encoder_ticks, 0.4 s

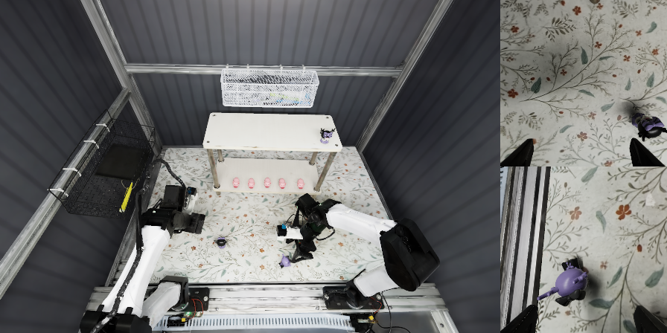R joints 31 88 48 -51 -35 -58, 149 -98 60, -32 50 -81, 94 7 -32, 82. L joints -6 58 50 -57 3 7, 231 277 143, 41 -9 -91, -22 -98 0, 82. Camera -118 70 885, 64 -1 -77, -1 -100 1
2406,3044,2597,1463,1648,1384,82,1984,2710,2620,1395,2083,2130,82

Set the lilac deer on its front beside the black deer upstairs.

2324,3070,2558,1448,1493,1026,83,1984,2710,2620,1395,2083,2130,82
